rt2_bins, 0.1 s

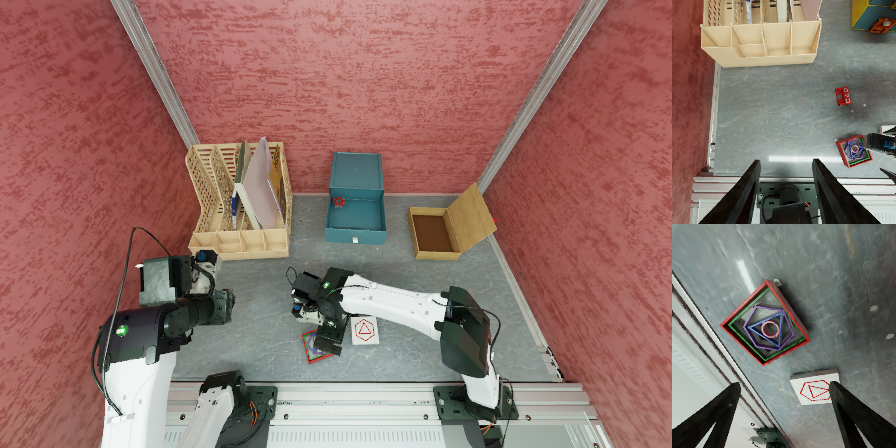R 151 55 75, -11 0 -99, 95 -29 -11, 90. L 177 321 234, 51 0 -86, 1 -100 1, 56. Camera -47 59 799, 63 -1 -78, 0 -100 1

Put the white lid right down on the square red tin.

0 130 118 129 127 125 136 1 128 128 128 128 128 128 101
